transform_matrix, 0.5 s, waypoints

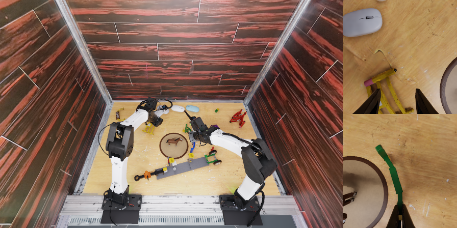R 362 -93 90, 50 14 -86, 26 -96 0, 7. L 480 145 83, 37 -25 -89, -72 -68 -11, 47. Camera -114 51 911, 62 0 -78, 0 -100 0
right matrix: 0.826 0.263 0.499 0.362 0.224 -0.965 0.138 -0.093 0.518 -0.002 -0.856 0.090; gripper: 0.007
left matrix: 0.583 -0.721 0.375 0.480 -0.687 -0.684 -0.246 0.145 0.434 -0.114 -0.894 0.083; gripper: 0.047

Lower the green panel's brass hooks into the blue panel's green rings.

right matrix: 0.833 0.256 0.491 0.362 0.220 -0.967 0.130 -0.093 0.508 -0.001 -0.861 0.089; gripper: 0.000
left matrix: 0.914 -0.334 0.232 0.482 -0.322 -0.942 -0.091 0.217 0.249 0.008 -0.968 0.062; gripper: 0.046
